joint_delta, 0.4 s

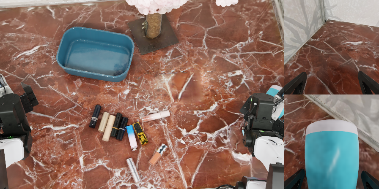R joints -11 70 17 5 26 25, 260 -428 42, 52 -54 -67, -72 -70 1, 95. L joints 2 88 23 37 -20 -7, 377 371 86, 83 36 -42, 38 -92 -3, 96. Camera -128 3 1149, 40 -3 -92, -9 -100 0

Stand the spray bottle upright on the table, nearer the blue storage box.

R495527474570492482500
